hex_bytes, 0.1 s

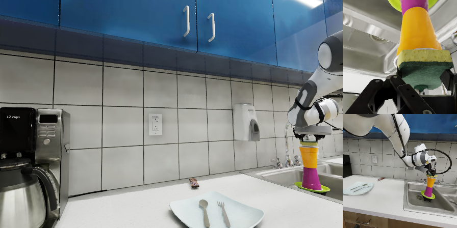R 768 90 955, 37 77 51, -81 1 58, 57. Camera 417, 0 -8 100, 100 2 0

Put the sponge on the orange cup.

8087FD80B800800800CDF
